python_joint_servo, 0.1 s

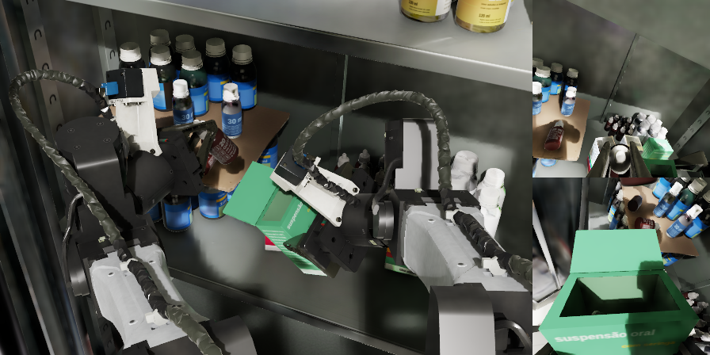R joints 22 76 52 -18 -36 -55, 299 101 175, 34 77 -54, 91 -14 38, 78. L joints 47 51 29 25 55 -24, 285 232 277, 99 -14 2, -14 -92 38, 18. Camera -271 -94 709, 72 32 -62, 40 -92 0
right.servo_j([0.378, 1.326, 0.911, -0.309, -0.631, -0.953])
right.gripper.move(0.078)
left.servo_j([0.826, 0.888, 0.499, 0.429, 0.968, -0.418])
left.gripper.move(0.018)

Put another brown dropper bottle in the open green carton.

right.gripper.move(0.071)
left.servo_j([0.691, 0.816, 0.508, 0.239, 0.983, -0.444])
left.gripper.move(0.011)
